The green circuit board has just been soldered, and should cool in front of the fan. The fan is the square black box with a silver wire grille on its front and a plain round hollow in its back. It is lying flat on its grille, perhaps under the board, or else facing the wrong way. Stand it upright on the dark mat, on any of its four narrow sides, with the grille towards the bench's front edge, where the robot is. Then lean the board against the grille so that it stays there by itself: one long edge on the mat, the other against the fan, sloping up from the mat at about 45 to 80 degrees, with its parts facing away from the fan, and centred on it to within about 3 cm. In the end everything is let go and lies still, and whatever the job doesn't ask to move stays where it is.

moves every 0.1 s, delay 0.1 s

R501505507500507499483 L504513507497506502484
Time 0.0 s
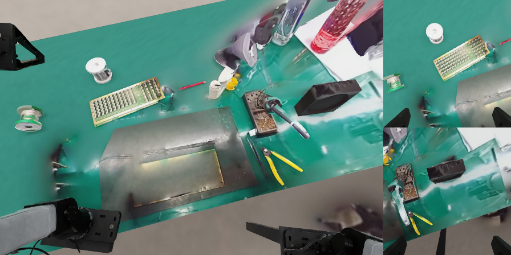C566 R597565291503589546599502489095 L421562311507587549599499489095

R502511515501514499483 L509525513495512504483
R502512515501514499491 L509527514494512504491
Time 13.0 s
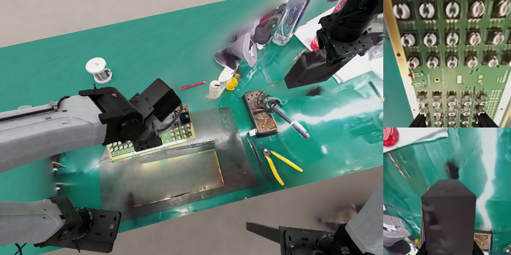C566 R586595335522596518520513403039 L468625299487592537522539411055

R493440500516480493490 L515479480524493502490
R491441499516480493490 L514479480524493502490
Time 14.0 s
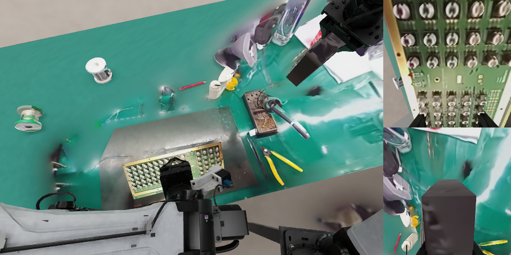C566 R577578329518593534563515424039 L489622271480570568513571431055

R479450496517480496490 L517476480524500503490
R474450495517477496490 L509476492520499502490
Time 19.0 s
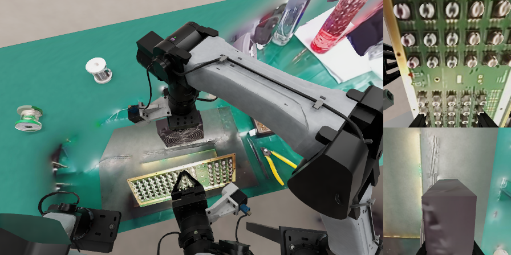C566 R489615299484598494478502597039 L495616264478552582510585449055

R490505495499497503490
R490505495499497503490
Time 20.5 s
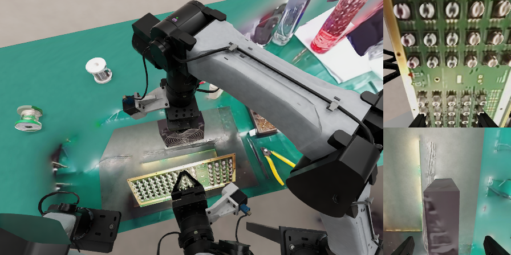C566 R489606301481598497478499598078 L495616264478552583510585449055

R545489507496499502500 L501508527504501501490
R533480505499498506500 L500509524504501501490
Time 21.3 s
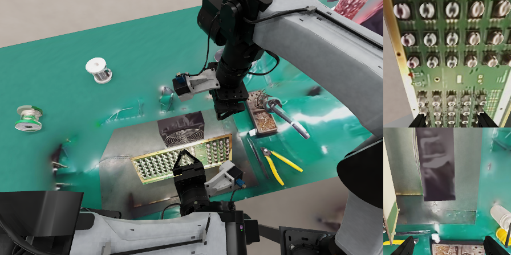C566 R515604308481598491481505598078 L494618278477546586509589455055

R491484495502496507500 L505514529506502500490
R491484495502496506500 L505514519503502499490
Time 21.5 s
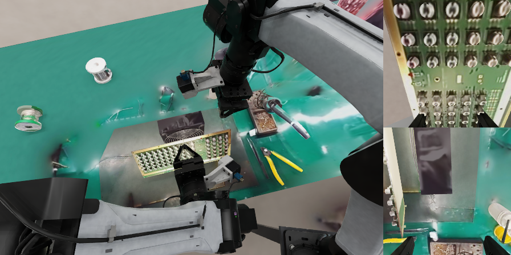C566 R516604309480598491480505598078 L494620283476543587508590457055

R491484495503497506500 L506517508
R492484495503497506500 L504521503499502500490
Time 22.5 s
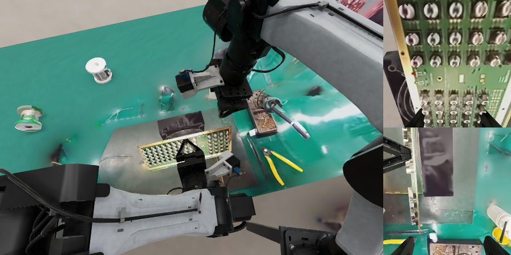C566 R515603308478597492479504598078 L495625286479543588509590458075

R495490497502498504500 L498517500
R495490497502498504500 L498517500
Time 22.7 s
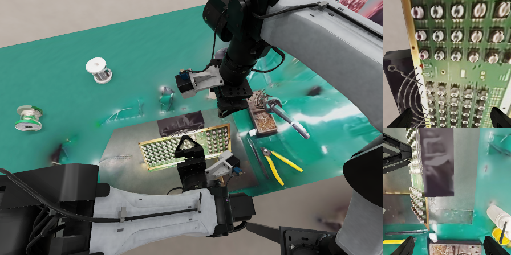C566 R515603308478597492479504598078 L495625286479543588509590458090

R495490497502499504500 L498517500
R496490497501499503500 L498517500
R496490497501499503500 L500512493
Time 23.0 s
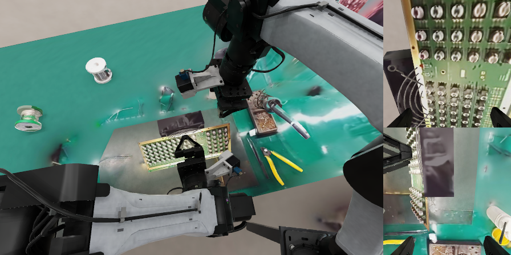C566 R514603308478597492479504598078 L495625286479543588509590458090

R496489497502499503500 L502506485
R496489497502499503500 L503498477
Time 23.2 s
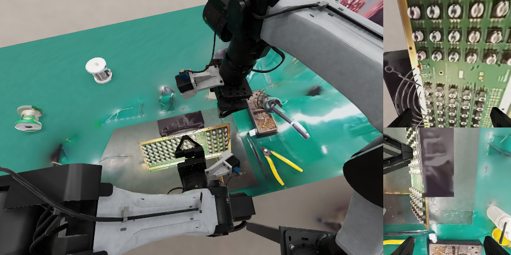C566 R514603308478597492479504598078 L495625286479543588508590458090

R496489497502499503500 L506490472
R496489497501499503500 L503487472
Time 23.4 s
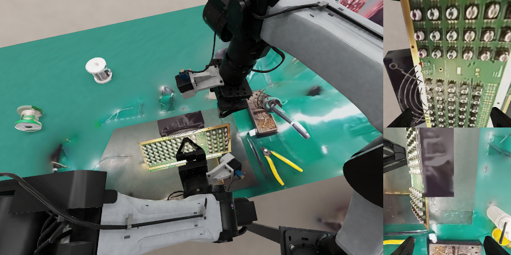C566 R514603308478597492479504598078 L497624283480543588508590458090

R496489497502499503500 L499487477497497501500
R496490497501499503500 L495489481497497503500
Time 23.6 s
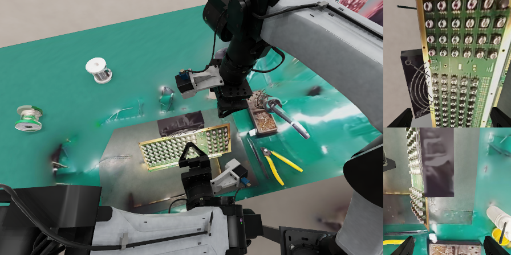C566 R514603308478597492479503598078 L499620280481543588509590458090

R496490497501499503500 L494492484497497503500
R496490497501499503500 L494494486497497503500
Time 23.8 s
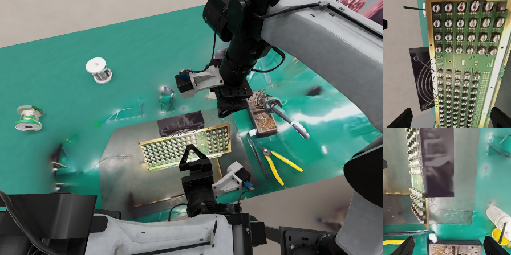C566 R514602308477597492479503598078 L499617277481543588509590458090

R496491498501499503500 L496496487497497502500
R496491498502499503500 L497497488497497502500
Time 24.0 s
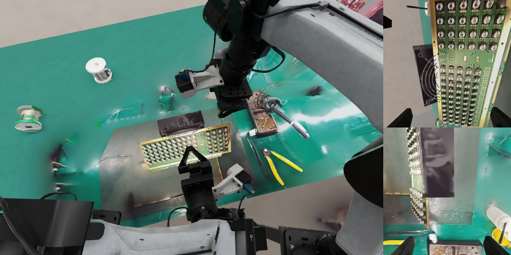C566 R514602308477597492478503598078 L499616276480543588508590458090

R497491498502499502500 L497498489497498502500
R497492498 L497499489497498502500
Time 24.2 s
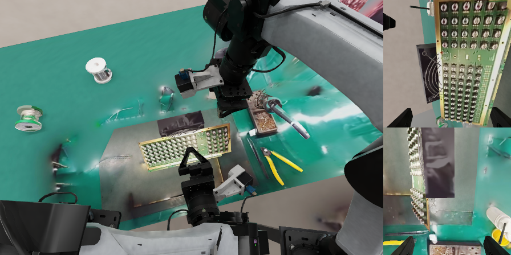C566 R514602308477597492478503598078 L499614275480543588509590458090

R498494499 L497500489497498502500
R498495499 L498500490497498501500
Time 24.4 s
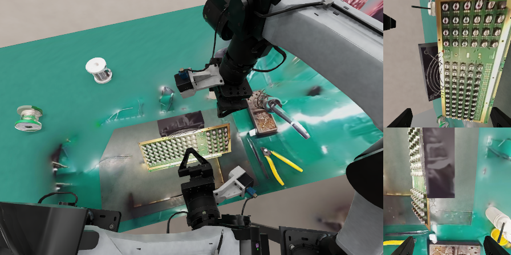C566 R514601308476597492478503598078 L499613274480543588508590458090

R498495499 L497503492497497501500
R498495499 L496505494497497501500
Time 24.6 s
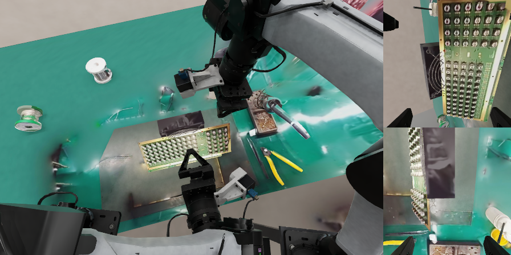C566 R514601308476597492478503598078 L499612273480543588508590458090

R498495499 L497506495497498501500
R498495500 L497506495497498502500
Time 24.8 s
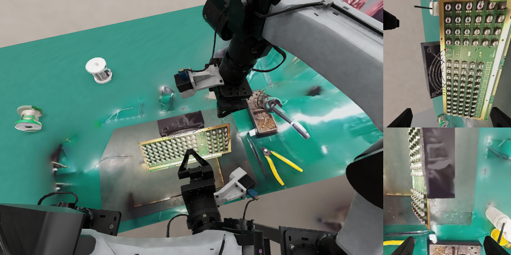C566 R514601308476597492478503598078 L499612273480543588509590458090

R499496500 L497506495497498502500
R499496500 L497506495497498502500
R499496500 L498507495497498501500
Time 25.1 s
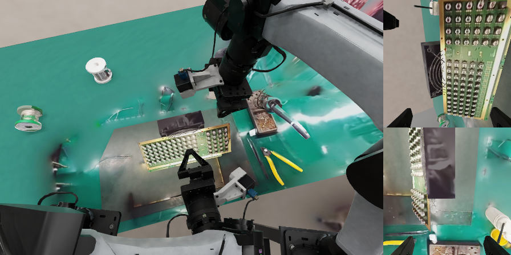C566 R514601308476597492478502597078 L499612273480543588508590458090

R499496500 L498507495497498501500
R499496500 L498506496498498501500
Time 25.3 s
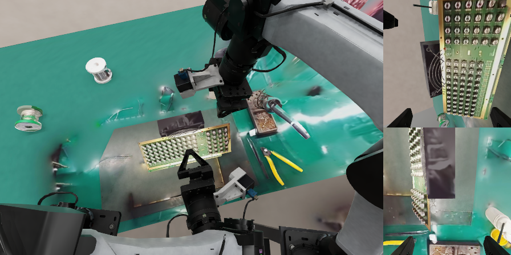C566 R514601308476597492478502597078 L499612273479543588508590458090

R499496500 L499505496
R499496500 L499505496
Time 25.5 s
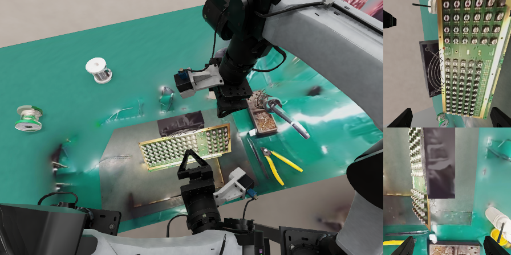C566 R514601308476597492478502598078 L499612273479543588508590458090

R499497500 L499504496
L499504496
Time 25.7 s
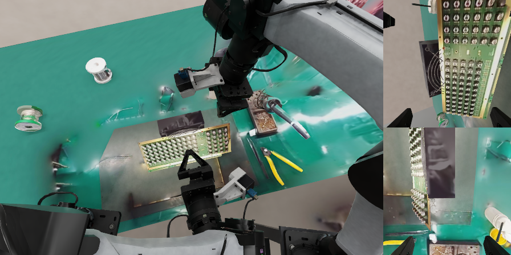C566 R514600308476597493478502597078 L499612273479543588508590458090

L499504496
L499504496
L499505496
L499505496
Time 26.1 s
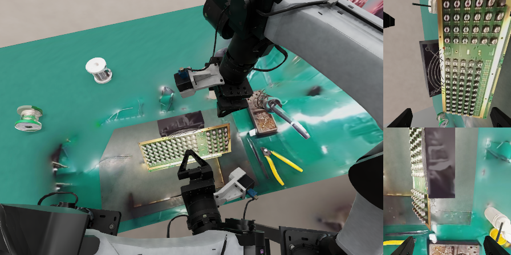C566 R514600308476597493478502597078 L499612273478543588509590458090

L499504497
L499503498
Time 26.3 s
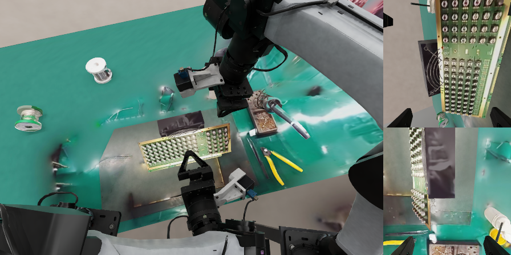C566 R513600308475597493478502597078 L499613272478543587508590457090

L499503498
L499502498
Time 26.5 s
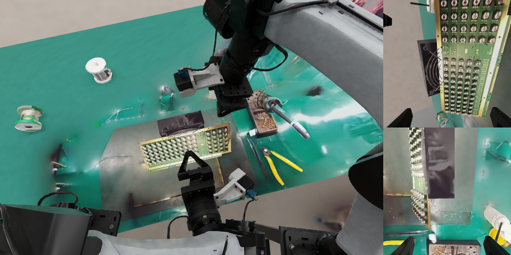C566 R513600308475597493478501597078 L499613272478544587508590457090

L499502498
L500502499
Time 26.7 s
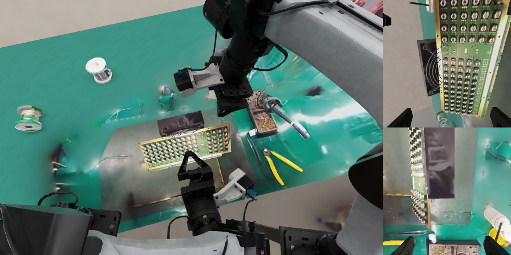C566 R513600308475597493478501597078 L498613272478544587508590457090

L500502499
L500502499
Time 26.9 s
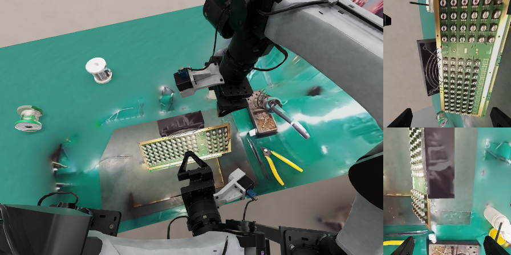C566 R513600308475597493478501597078 L498613272478544587508590457090

L499502499
L499502499
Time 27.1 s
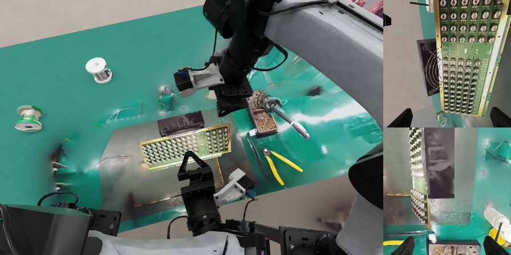C566 R513600308475597493478501597078 L498613272478544587508590457090

hold
hold
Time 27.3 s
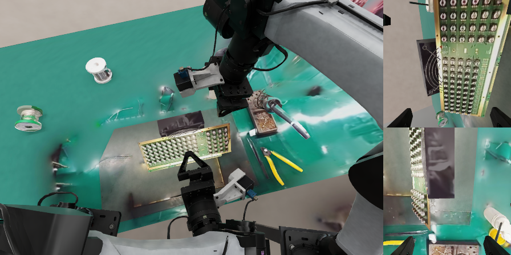C566 R513600308475597493478501597078 L498613272478544587508590457090

hold
hold
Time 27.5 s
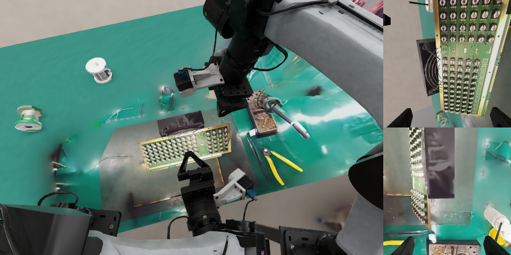C566 R513600308475597493478501597078 L498613272478544587508590457090

hold
hold
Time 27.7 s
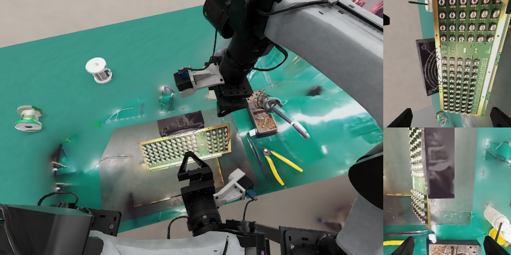C566 R513600308475597493478501597078 L498613272477544587508590456090

done
